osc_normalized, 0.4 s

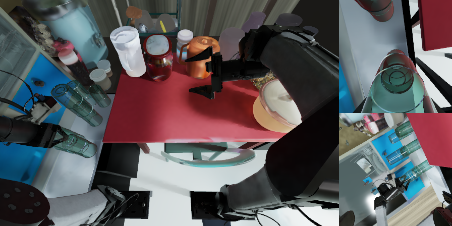R 355 -66 267, 16 93 -32, -47 -21 -85, 92. L 200 387 146, 23 -4 -97, -15 -99 0, 62. Camera 55 -5 553, 50 1 -86, 1 -100 -1

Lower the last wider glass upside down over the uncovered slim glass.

[0.000, 0.000, 0.000, 0.000, 0.000, 0.000, -1.00, 0.019, 0.013, 0.036, -0.003, 0.002, -0.011, -1.00]
